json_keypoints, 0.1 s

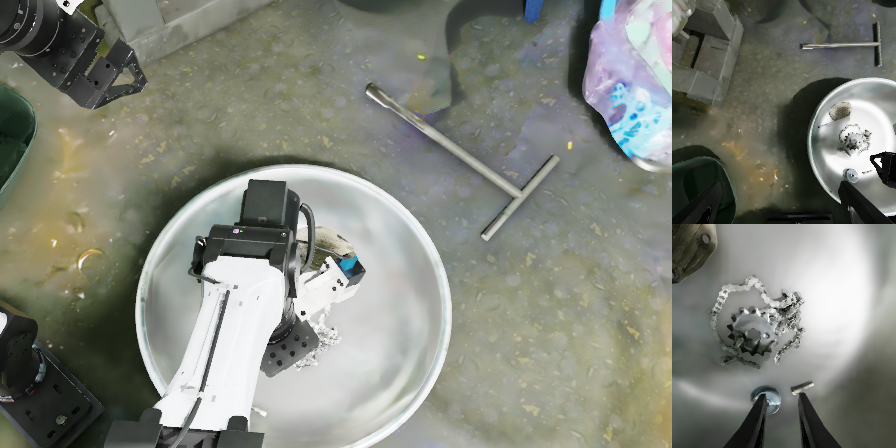R 221 -29 80, 2 0 -100, -24 -97 -1, 29. L 275 230 326, 49 0 -87, -3 -100 -2, 95. Camera 69 -255 911, 33 30 -89, 66 -75 0
{"right": {"points": [217.7, -29.0, 200.2, 226.4, -5.4, 80.4, 214.6, -52.6, 80.1]}, "left": {"points": [216.5, 230.3, 430.9, 273.3, 173.1, 325.1, 276.4, 287.6, 326.9]}}

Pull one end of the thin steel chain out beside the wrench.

{"right": {"points": [215.6, -24.7, 189.4, 221.3, -1.8, 69.3, 209.1, -48.7, 69.5]}}
